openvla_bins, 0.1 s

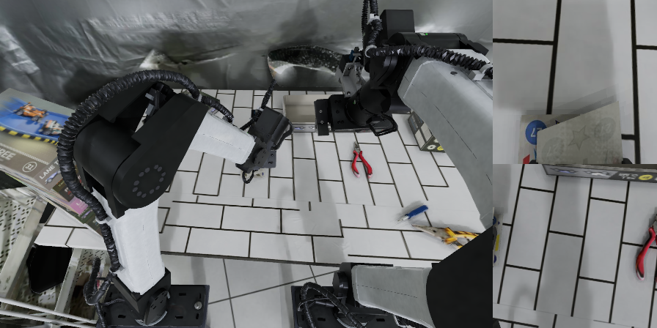R 198 -80 528, -3 16 99, 100 -6 4, 93. L 26 -26 715, 3 -4 100, 100 1 -3, 46. Camera 580, -2 -62 -79

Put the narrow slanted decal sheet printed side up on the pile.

128 128 128 128 128 128 255 128 128 128 128 128 128 109
